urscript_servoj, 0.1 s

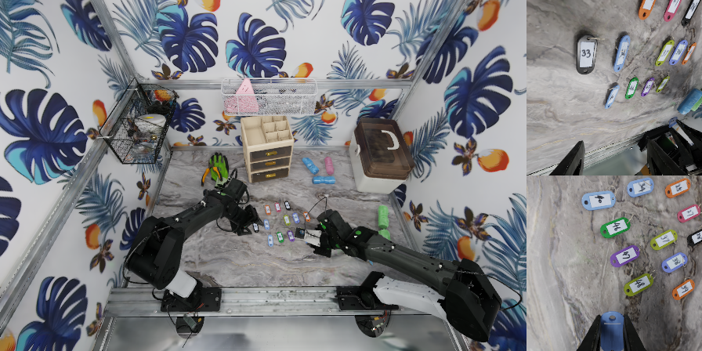R joints 41 62 30 -26 -6 -37, 186 -121 80, 31 42 -85, 94 -23 24, 21. L joints -28 88 54 -40 31 -53, 234 86 100, -4 -55 -83, 37 -78 50, 57. Camera -131 62 892, 62 -1 -79, -1 -100 0
servoj([0.7157, 1.0846, 0.5190, -0.4561, -0.0985, -0.6508]) # right
rq_move(199) # right
servoj([-0.4868, 1.5324, 0.9472, -0.6996, 0.5339, -0.9251]) # left
rq_move(102) # left

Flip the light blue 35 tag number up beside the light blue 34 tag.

servoj([0.5817, 1.0726, 0.3640, 0.0949, -0.4657, -1.0234]) # right
rq_move(218) # right
servoj([-0.3534, 1.5373, 0.7250, -0.1085, 1.0790, -1.0754]) # left
